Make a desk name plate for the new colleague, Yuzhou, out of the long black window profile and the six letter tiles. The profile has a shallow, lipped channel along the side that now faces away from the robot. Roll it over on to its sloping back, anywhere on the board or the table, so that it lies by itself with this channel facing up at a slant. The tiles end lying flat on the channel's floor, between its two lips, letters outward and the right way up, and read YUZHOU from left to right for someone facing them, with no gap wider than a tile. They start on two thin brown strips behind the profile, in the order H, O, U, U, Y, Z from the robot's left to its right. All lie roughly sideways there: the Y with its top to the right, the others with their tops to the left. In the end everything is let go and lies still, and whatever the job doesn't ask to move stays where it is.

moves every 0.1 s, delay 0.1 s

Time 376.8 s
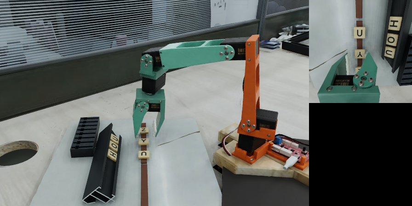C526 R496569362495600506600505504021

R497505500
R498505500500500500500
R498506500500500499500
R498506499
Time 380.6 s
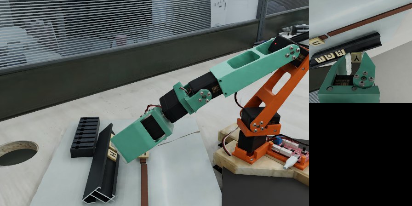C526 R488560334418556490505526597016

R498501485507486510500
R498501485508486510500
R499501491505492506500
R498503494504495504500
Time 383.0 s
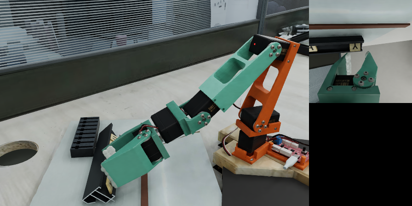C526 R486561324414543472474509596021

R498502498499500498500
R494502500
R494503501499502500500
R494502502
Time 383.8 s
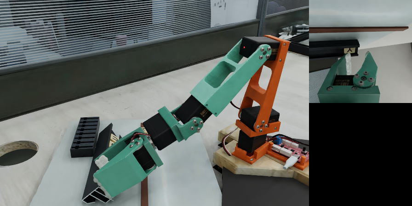C526 R483563322415545472473510596021

R500501502
R500501502
R499501503
R499501503
hold
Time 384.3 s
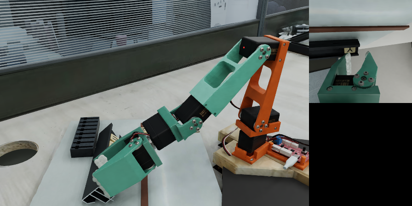C526 R483563323415545472474510596021

hold
hold
R501490502498503494500
R502480503496506488500
R502481504494508490500
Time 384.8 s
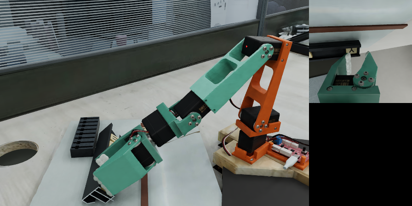C526 R484560324419553475480515597021

R503491507493510490500
R504499509493512488500
R504499508492512489500
R504500508493512489500
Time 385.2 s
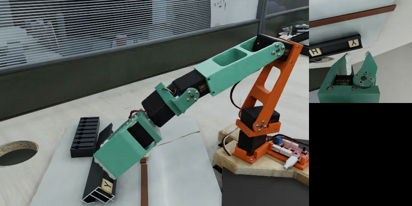C526 R485559327426565481500528596021

R504500508493513490500
R505501509493513490500
R505501509494513490500
R504502508494514490500
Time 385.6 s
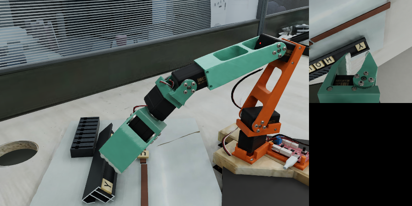C526 R487560331436576489527536589021

R504503508494514490500
R505504509495514490500
R505503509494515490500
R505503508495515490500
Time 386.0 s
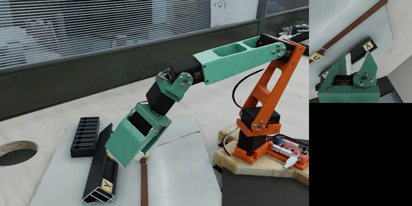C526 R489561334444583493548539579021

R504503508495515490500
R504503508495515490500
R505503508496515491500
R505503508496515491500
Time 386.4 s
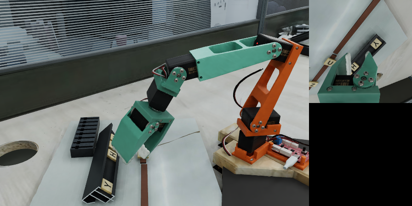C526 R491562337455589498569536563021

R505503508496516491500
R505504508496516491500
R505504508496516490500
R505504508497516491500
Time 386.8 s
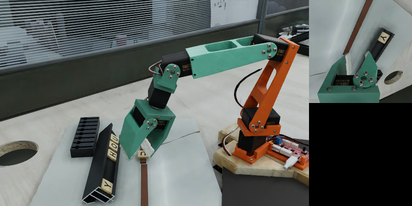C526 R493564341469595502588528539021

R505504508497516491500
R505505507497515492500
R503505506498513493500
R503504505498510494500
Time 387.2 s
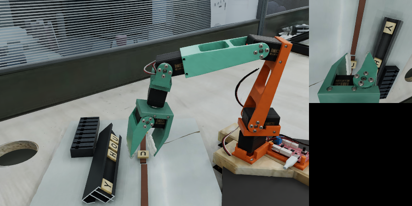C526 R494566344479598503596520520021

R503504504499510494500
R504504505498511494500
R504504505499510494500
R502502503499506496500
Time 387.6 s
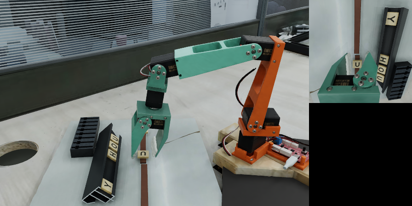C526 R496567346487599504599513505021

hold
hold
hold
hold
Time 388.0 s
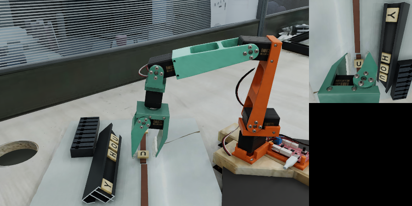C526 R496567346488599504599511503021

hold
hold
R499504499
R498508499500499498500
R498509499
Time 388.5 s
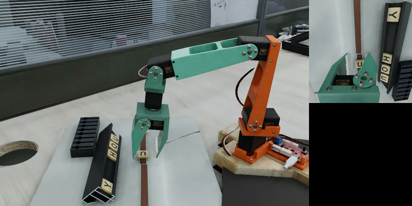C526 R496569346492600503600508502021

R497507499500499499500
R498504499
R498504499500499500500
R498506499500499499500
